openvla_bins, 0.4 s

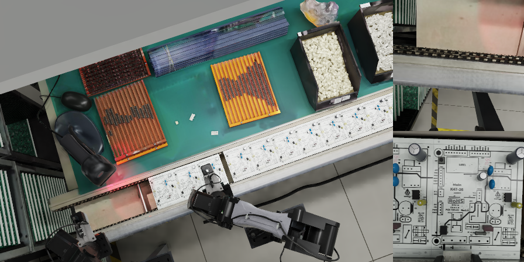R 54 192 1300, -12 -20 97, 94 -35 4, 23. L -301 340 1191, -7 4 100, 91 -41 8, 30. Camera 1337, 0 -19 -98

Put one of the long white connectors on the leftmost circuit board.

128 128 128 128 128 128 51 128 128 128 128 128 128 83
